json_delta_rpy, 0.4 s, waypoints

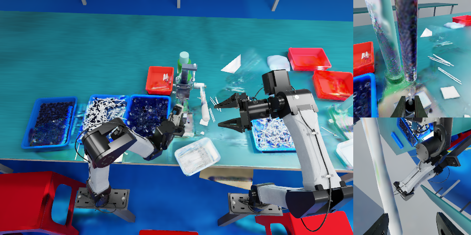R 197 -118 332, 0 93 -37, -57 -30 -77, 61. L 353 1 77, 89 -39 -23, -41 -91 -1, 13. Camera -165 14 904, 52 1 -85, 3 -100 1

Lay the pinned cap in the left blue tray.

{"right": {"position": {"x": 3.4, "y": -16.9, "z": -47.4}, "rotation": {"roll": -20.5, "pitch": -35.7, "yaw": 23.0}, "grip": 0.61}, "left": {"position": {"x": -5.1, "y": -0.8, "z": 7.3}, "rotation": {"roll": -0.1, "pitch": -0.5, "yaw": 0.2}, "grip": 0.00}}
